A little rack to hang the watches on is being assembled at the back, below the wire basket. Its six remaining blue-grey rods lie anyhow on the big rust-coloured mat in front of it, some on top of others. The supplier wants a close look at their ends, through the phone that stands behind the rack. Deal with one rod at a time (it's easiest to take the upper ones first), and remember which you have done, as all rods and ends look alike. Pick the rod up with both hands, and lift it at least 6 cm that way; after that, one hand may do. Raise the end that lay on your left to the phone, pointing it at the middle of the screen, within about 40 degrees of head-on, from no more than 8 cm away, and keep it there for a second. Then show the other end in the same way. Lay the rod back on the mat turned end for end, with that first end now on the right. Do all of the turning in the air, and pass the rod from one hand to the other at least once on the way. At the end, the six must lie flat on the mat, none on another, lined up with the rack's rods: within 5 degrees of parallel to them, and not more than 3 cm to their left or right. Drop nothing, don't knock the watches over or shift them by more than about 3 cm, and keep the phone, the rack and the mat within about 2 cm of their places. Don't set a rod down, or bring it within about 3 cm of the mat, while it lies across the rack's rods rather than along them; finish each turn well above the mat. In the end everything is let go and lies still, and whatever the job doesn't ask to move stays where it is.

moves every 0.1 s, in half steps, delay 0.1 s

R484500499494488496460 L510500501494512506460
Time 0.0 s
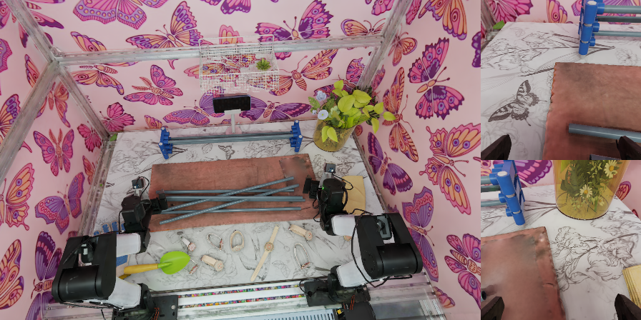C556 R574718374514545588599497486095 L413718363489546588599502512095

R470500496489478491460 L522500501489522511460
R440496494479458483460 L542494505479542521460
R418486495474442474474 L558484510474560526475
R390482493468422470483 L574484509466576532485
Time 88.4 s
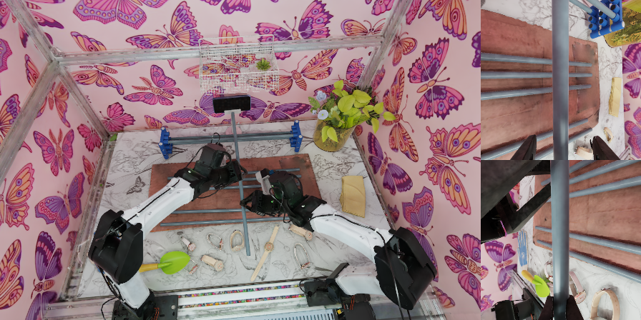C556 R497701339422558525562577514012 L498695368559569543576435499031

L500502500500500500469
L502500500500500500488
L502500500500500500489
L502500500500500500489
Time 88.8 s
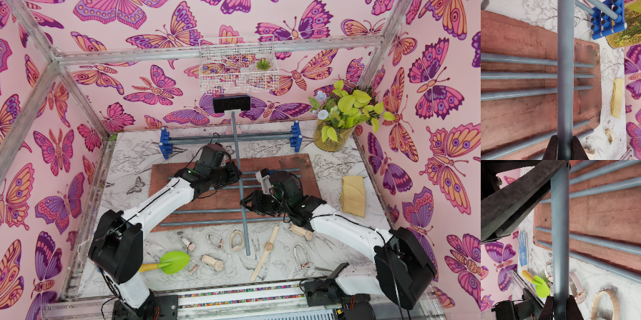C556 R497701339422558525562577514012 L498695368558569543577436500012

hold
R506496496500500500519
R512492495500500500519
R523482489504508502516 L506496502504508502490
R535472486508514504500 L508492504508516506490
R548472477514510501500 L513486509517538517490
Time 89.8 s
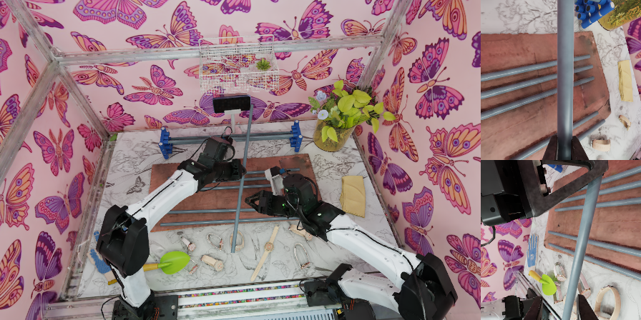C556 R504689336420550534559576528030 L504691370559572536580452465012

R555520455524476461500 L526484508557602550490
R553518457527470460500 L530494506563606550490
R549514457529466458500 L534498506569606550490
R545506459531460458500 L540500508573606547490
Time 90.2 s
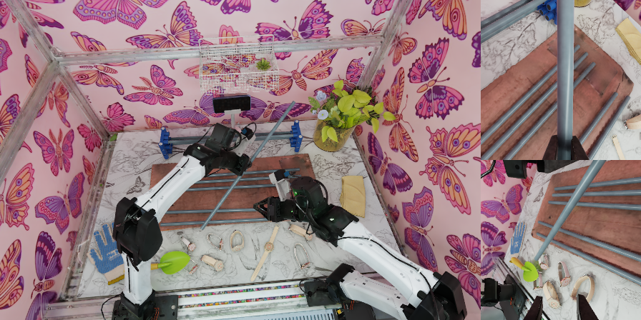C556 R509688331424556532565562544030 L508689372558576531564482425012

R541502456531458458500 L550500507577606545490
R539504458527456458500 L558502510580606541490
R539508460525456457500 L557504512582604539490
R540512464523456457500 L557508514582602535490
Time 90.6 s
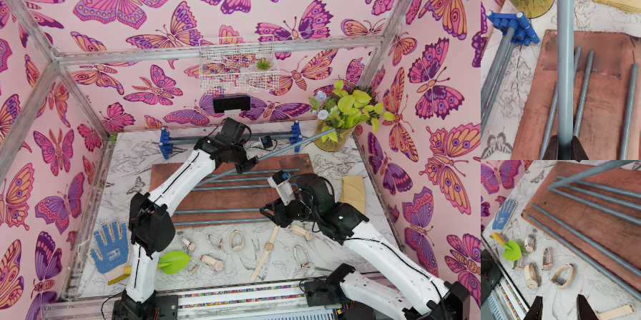C556 R514685327429564529562538569030 L516690373557576530513528405012

R540516466521456457500 L557512512580602533490
R538520472517456457500 L560518508577600523490
R536522476515458459500 L560524502571600516490
R535524482510462461500 L559528494562594506490
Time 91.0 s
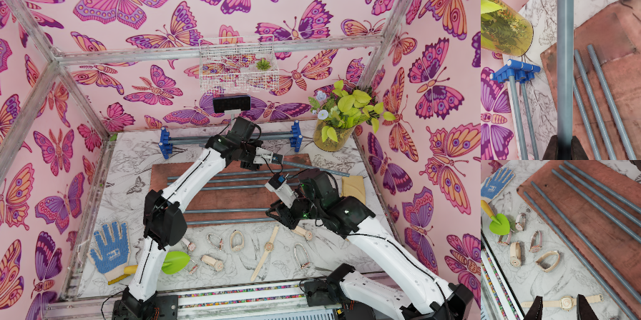C556 R518683326435572525551517584030 L521695376560574529465558427012

R535524484508464464500 L563522494558590498490
R533522486504472470500 L555514491549578493490
R529522486502478474500 L549504491541566489490
R523520483497486480500 L537494490527544490490
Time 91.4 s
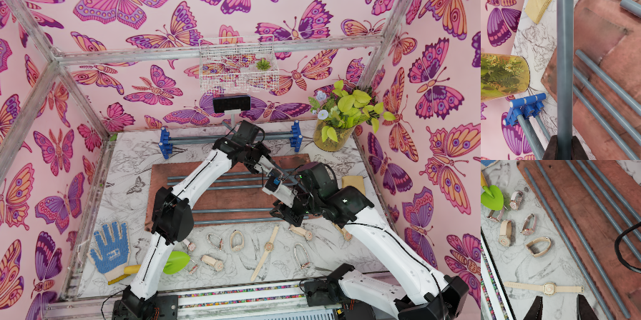C556 R520684327441578521540506592030 L526702376568570522443569456012

R521520483495492486500 L525488492517528489490
R519518485495498490500 L518484493509516491490
R517516485493500492500 L514486495504512492490
R515516485493502492500 L512490493500508494490
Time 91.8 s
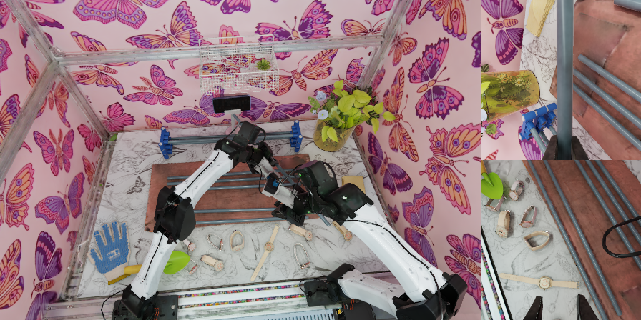C556 R521684326443580519535502594030 L528702376572567520439574470012

R515516485493502492500 L512490493500508494490
R513514489492502494500 L508496493498506496490
R509510491494502496500 L506502494
R504506494 L504504496
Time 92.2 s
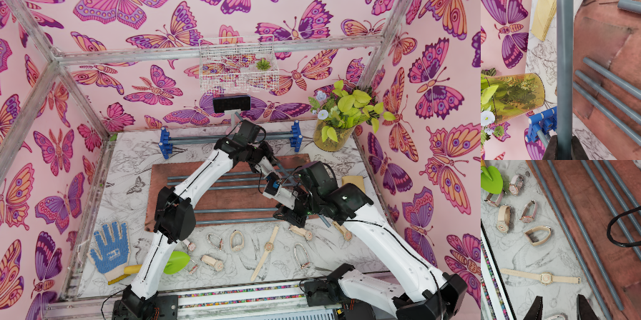C556 R523686325445582517535504594030 L529700376574565518440575473012

R502504496 L502504498
hold
hold
hold
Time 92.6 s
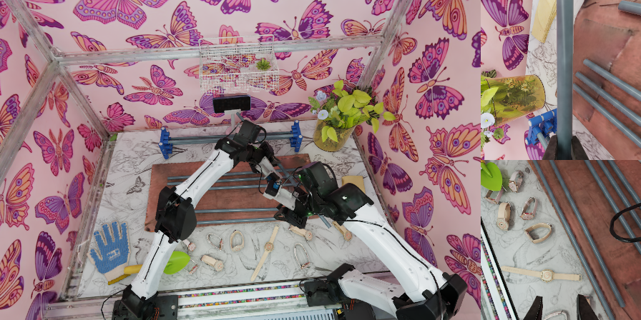C556 R523686325446582517535504593030 L530701376574565517440575473012

hold
hold
hold
hold
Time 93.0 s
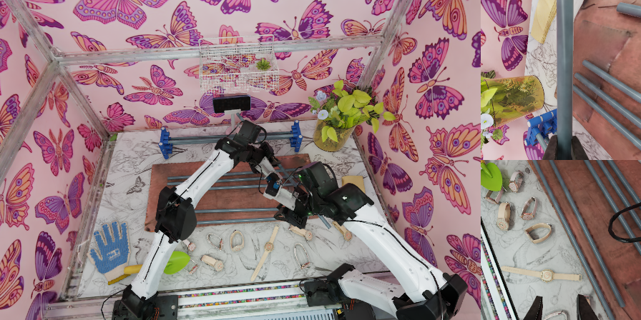C556 R523686324446583517536504593030 L530701376574565517440575472012

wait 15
R500502500 L488504497494488506490
R500504500502498498500 L476506495489478511490
R500510498502496498500 L455514485477460521490
R500512498504494496500 L435508476470446526490
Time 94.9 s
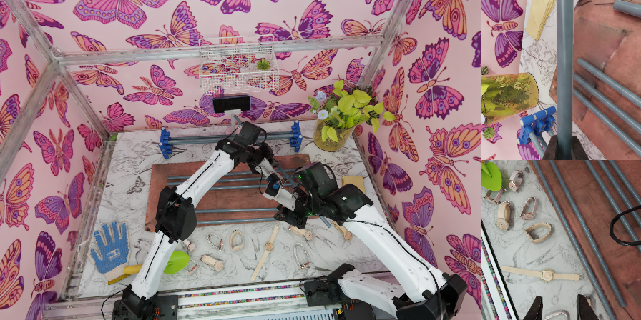C556 R523687325446583517536504593030 L527706375569571518438569463012

R500518498504490494500 L416492467466432528490
R498518500506488494500 L404486466466422528490
R496522502506486492500 L394502465460418526490
R496526506506486492500 L388524467454416523490
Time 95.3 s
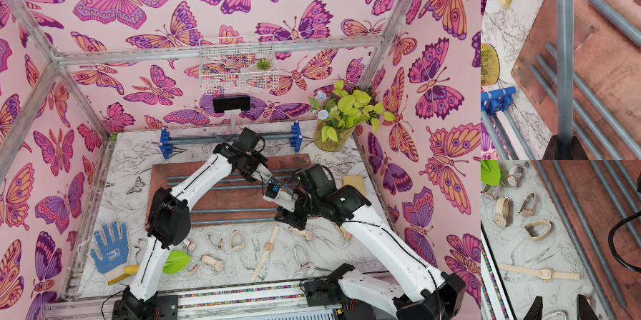C556 R524689324447583516533503594030 L517708369550583523446551433012

R494530508507484490500 L386552467447418519490
R494534508505484490500 L382566469443420516490
R493534510505484490500 L383568477445424511490
R493534510505482490500 L387562481447428507490
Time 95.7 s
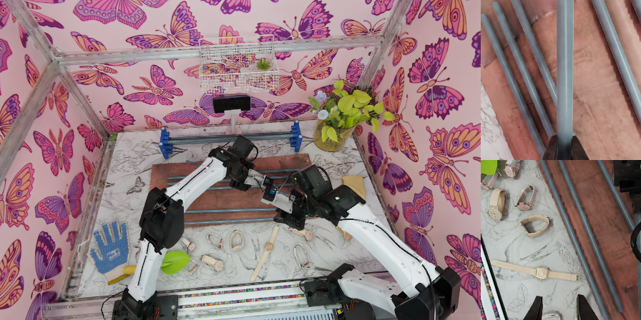C556 R523694325449585515528500596030 L503719363534593513471524407012

R493536510507482490500 L405556480456438503490
R493536512507482490500 L425552479460448497490
R493536512507482488500 L457548479472466496490
R493536512505482488500 L481546487484480495490
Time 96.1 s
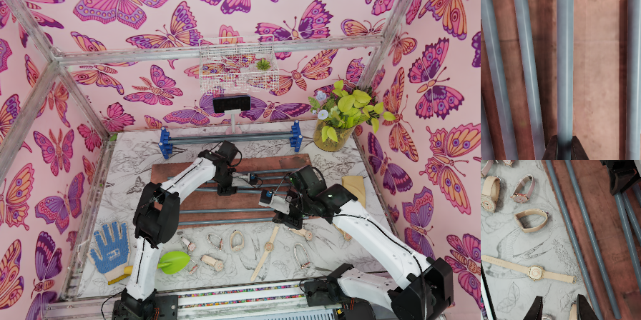C556 R523699327452587513522498598030 L491729362528596503498503400012

R493538512505482488500 L495534492492490496490
R495540510505482490500 L496530494494494496490
R495538510505482490500 L495524492494496498490
R493538510505482490500 L495520490494498498490
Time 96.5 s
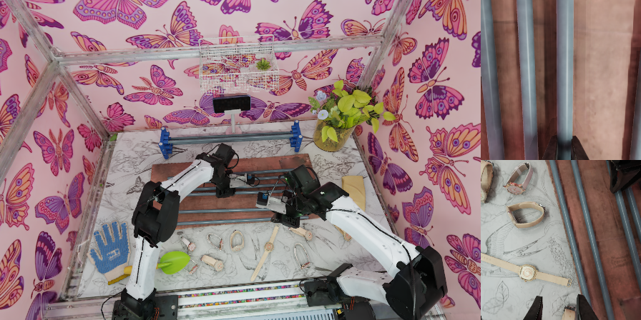C556 R522704329455588511515495599030 L491732363530595504502503400012

R493538512505484490500 L493520488494498500490
R493540512505484488500 L491518487492498499490
R493540512503482488500 L491516487492498499514
R493538514503482488500 L491516487492498499514
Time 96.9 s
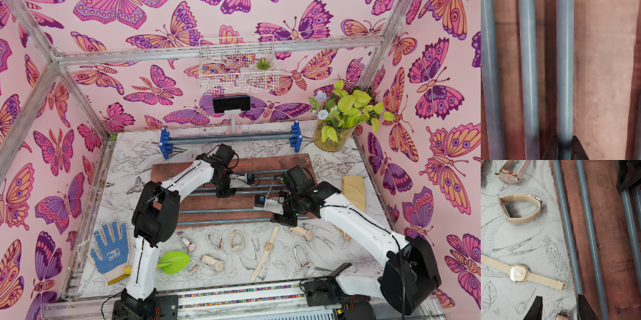C556 R521709331458590510509493599030 L491732363530595504502504400013

R493538514503482490500 L493506486494500500512
R493536516503484490500 L493492490
R491536519503484490500 L494452496
R489538521501486488500 L494416498
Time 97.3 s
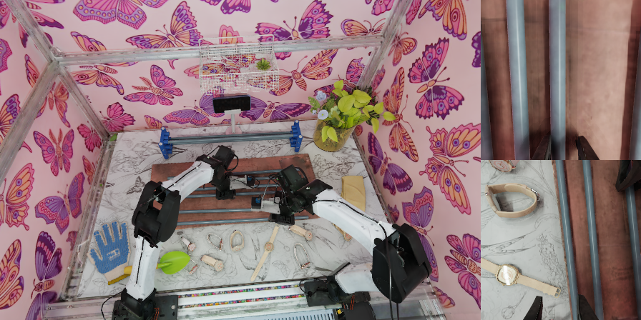C556 R520715333461592508503493600030 L491733361530595501502501400025

R486534529501488488500 L457410487498500502506
R482528535501488490500 L417416475498500500506
R473524544501490490500 L367442452498500504500
R471524548499492490500 L339464440500504504500
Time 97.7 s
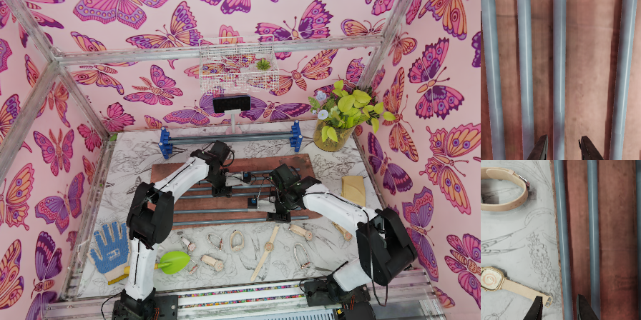C556 R519721338466594505499495600030 L481725358529596499504498400030

R469524550495494490500 L344484432504508506500
R467524548495496488500 L358494433508514504500
R472520536493496490500 L393496445512516505500
R476518525493496488500 L416496461514516505500
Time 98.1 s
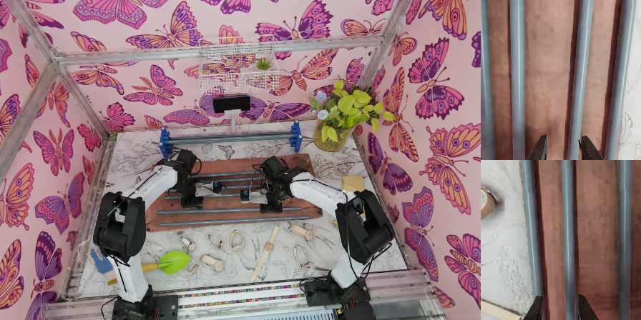C556 R513725347469595504498495600030 L456726346526596495506493400030

R490514507493498490500 L453488485516514503500
R496510496493498492500 L476486496514512503500
R501508488492498494500 L490482505512510503500
R501506490492498494500 L492482503510508505500
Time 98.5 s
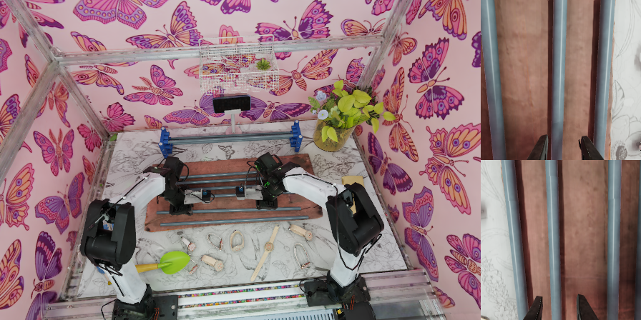C556 R512726349471596503498496600030 L452727343527596497502496400030

R501506490492498494500 L490482501508506504500
R501506490494498494500 L490482499508504504500
R501506492494498496500 L492484499506504502500
R502504494 L494490500
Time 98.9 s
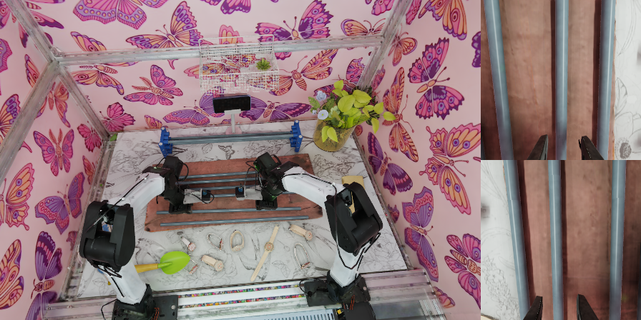C556 R512726348473596501497498600030 L451725344526597500500501400030

L496498498
L496502498
L496502498
hold
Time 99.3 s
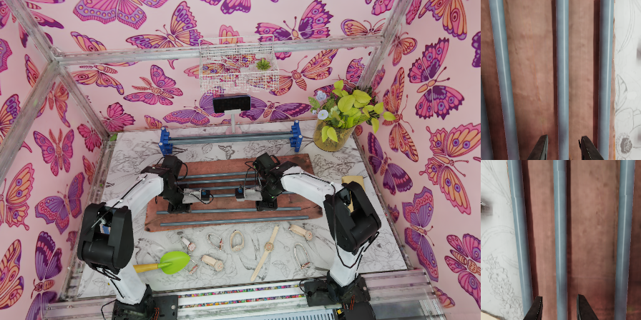C556 R512726348474596500497499600030 L451725344525597501499502400030

hold
hold
hold
hold
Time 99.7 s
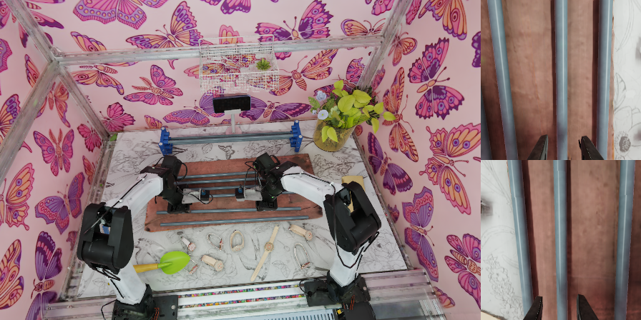C556 R512726348474596500497499600030 L450725344525597501499501400030

hold
R498522502 L502522502
R498542502502498500500 L504544504
R498554502 L502554504
R502556496 L502558504
R502544496 L504546506
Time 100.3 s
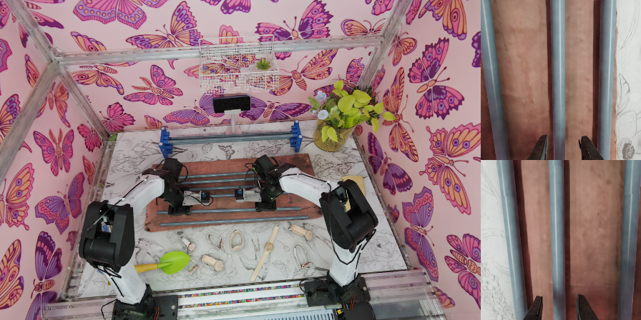C556 R512732348474596499497500600030 L450730343525597499499499400030

R500530500 L503534510
R500520500 L503524508
R502518496 L502520506
R504516494 L502516502
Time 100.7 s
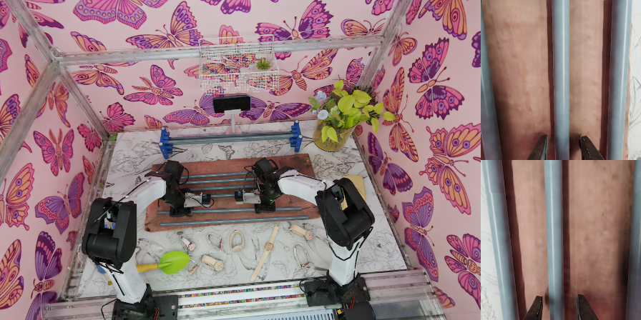C556 R511734349473596501497498600030 L451733344525597501499501400030

R507516490 L502516500
R507514490 L500516498
R507514490 L500516498
R504510492498498498471 L500514498498498500470
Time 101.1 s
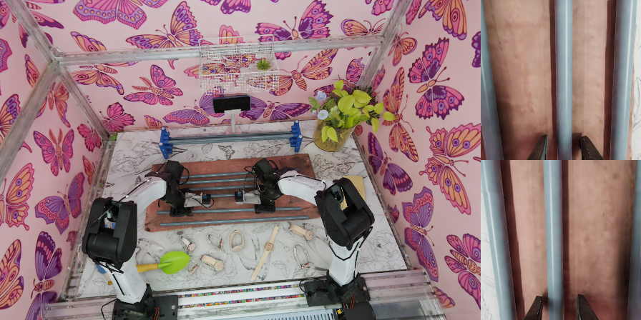C556 R512735349473596501496498600030 L451734344525597500499501400030

R502506496500498500471 L502506500500498500470
R502504502500500500487 L500508498498498502489
R502504502500500500489 L500506496498500502490
R502504500500500500489 L500506496498500502490
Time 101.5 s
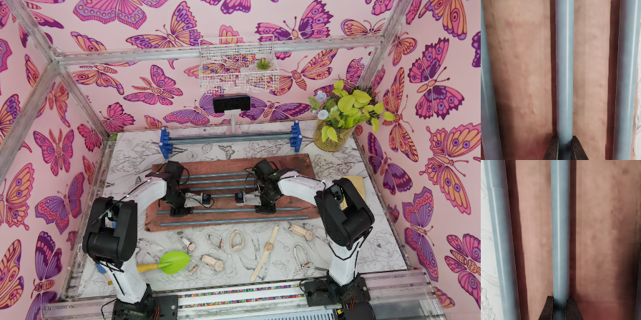C556 R512736348473596500496499600012 L451734345526597501499501400012

R502504500500500500489 L500506496
R502498500 L500500496
R502492500 L498494496
R502456500 L498458496
R502420498 L498422498
R506386498 L500388496
R510358499 L504362496500498500490
R514360493502500498490 L507364490
R519374485498500498490 L511378483496498500490
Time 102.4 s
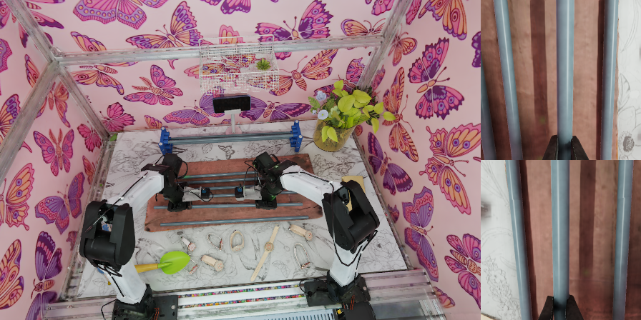C556 R512724349473596499497500600012 L451722346525597500499501400012

R523400477492498499490 L514402475492498499490
R526416474490498499490 L518418473488498501490
R528436472488498499490 L520426473488498499539
R528450472490500497490 L522428475488498497539
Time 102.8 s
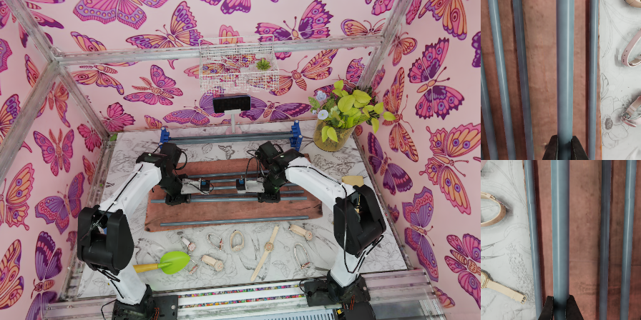C556 R513713348473596497496502600012 L452710345524597498499498400017

R520466475486516501490 L531430482489482489528
R509472481484534505490 L541434487487466483500
R493472484481554517490 L555438493486448475500
R483472481476568525490 L564436502486434469500
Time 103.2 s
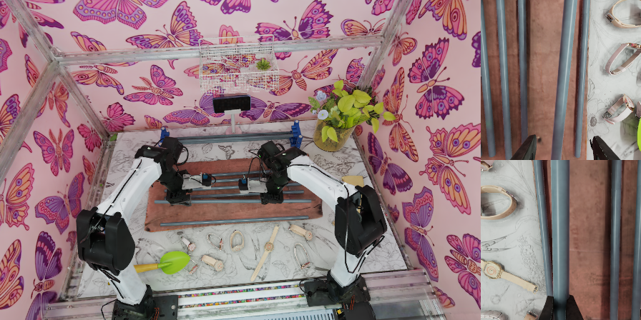C556 R516712346475596492503509600012 L456703344527596495508493401050

R469464482474580534490 L573434513486422463500
R457452489475586543490 L581430523491414459500
R448446495475590549490 L584430531493408455500
R442442496475590553490 L586432535491406453500
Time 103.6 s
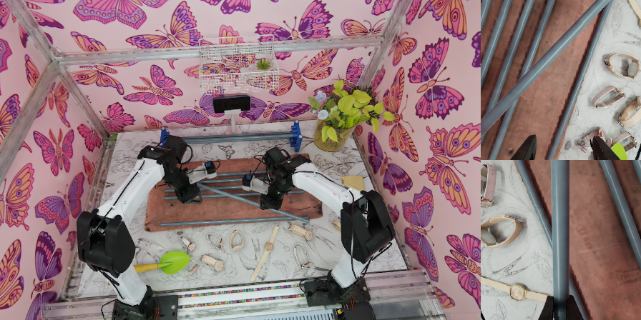C556 R514714341464593491536523591012 L465699345539592498542480411050

R438438500474590557490 L587436544489404453500
R438434504474588559490 L589438552489404451500
R433428508474586560490 L587440556491404451500
R429422510476582561490 L584438559493404449500
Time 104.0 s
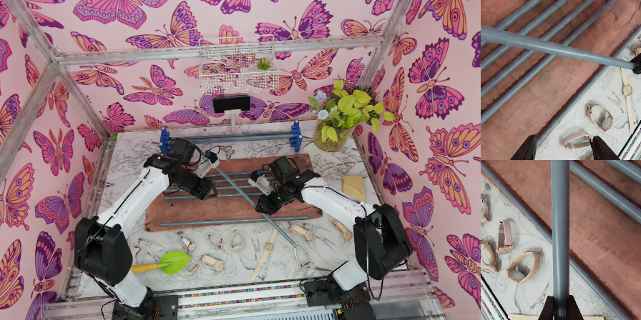C556 R509713339443582501567545559012 L478697351551585511575462446050

R431420512478576561490 L582438563495408452500
R435418514480572561490 L578438569499410452500
R443418516485562555490 L574444569503420456500
R449418521489556551490 L568452568505428458500
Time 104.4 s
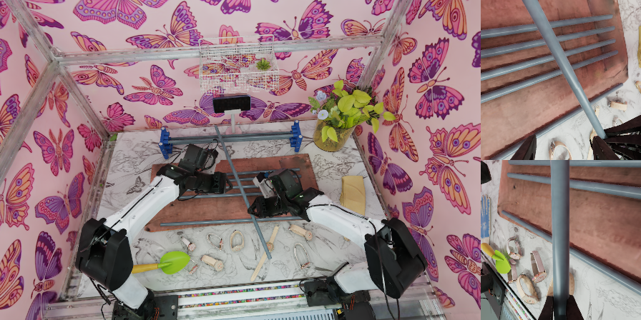C556 R503710336431572511571563530012 L487697357556579525583448479050

R460422526497540540490 L558466566508448468500
R472430526502526530490 L548484563509466477500
R482438525507516522490 L537492552511480485500
R487444519509510517490 L533486544513490489500
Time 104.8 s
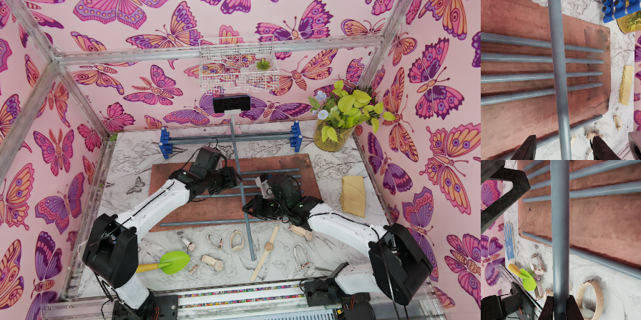C556 R498707337426564520566574512012 L495700364556574536579439502050

R489448515511506515490 L528468534515494489500
R489450515511506513490 L522456527517498489500
R489454511511504511490 L520448525517498491500
R491468509510502507490 L519446523519498491500
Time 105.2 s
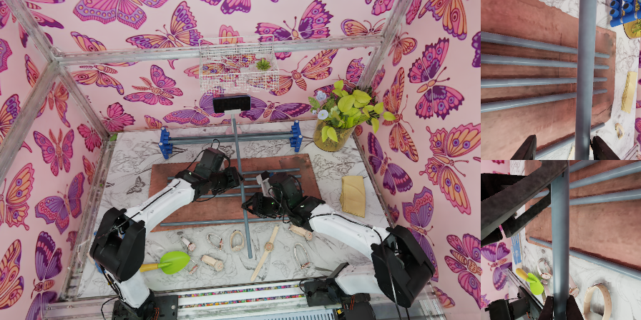C556 R498704338424561523564576512012 L496702365556574537579439504050

R492480505506500504490 L517448523517498491500
R494484506 L515452521517498491500
R496488504 L515454519514500493500
R498492504 L511462513512500495500
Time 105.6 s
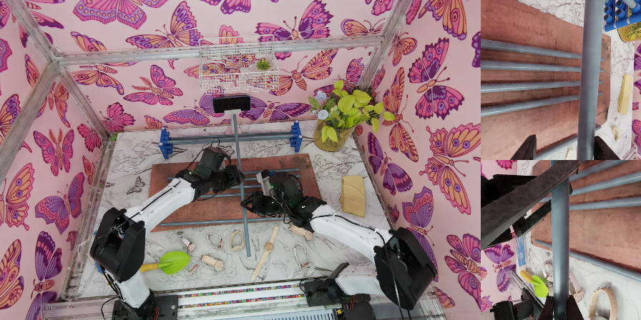C556 R497701339423558525563577513012 L497699367557572540578437502050

R498496502 L508472506508500497500
L502486500
L498490498
L498492498
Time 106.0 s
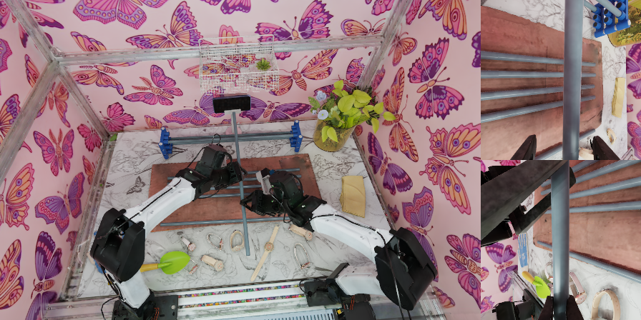C556 R497700339422558525562577514012 L498697368558570542577436500050

L498492498
L498494498
L498498498
hold
L498504498
